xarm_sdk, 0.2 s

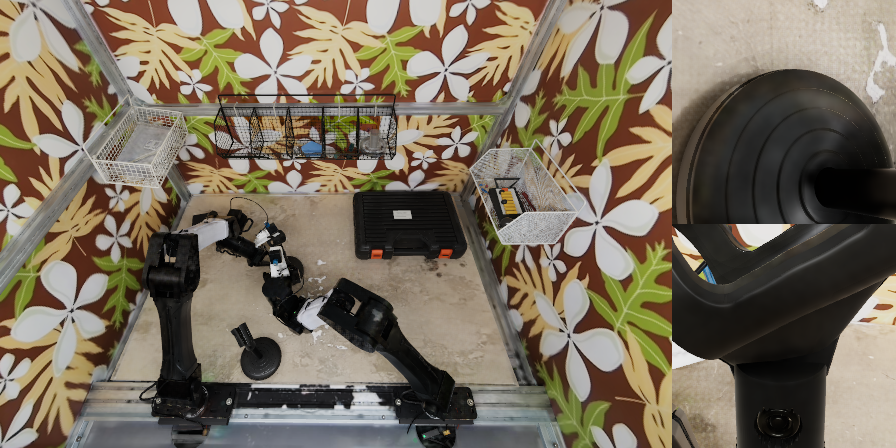R 384 115 107, 98 15 -9, 16 -99 2, 15. L 401 153 34, -10 -74 -67, -77 -38 52, 0. Camera -101 -70 889, 62 2 -79, 1 -100 -2
right.set_servo_cartesian([383.6, 115.2, 107.3, 166.4, -84.7, 22.6])
right.set_gripper_position(146)
left.set_servo_cartesian([401.0, 152.6, 33.8, 142.0, -31.9, -41.4])
left.set_gripper_position(0)

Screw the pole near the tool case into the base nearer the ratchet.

right.set_servo_cartesian([379.6, 110.2, 77.6, 144.4, -80.6, 31.3])
right.set_gripper_position(0)
left.set_servo_cartesian([390.3, 161.2, 7.2, 143.5, -26.6, -42.7])
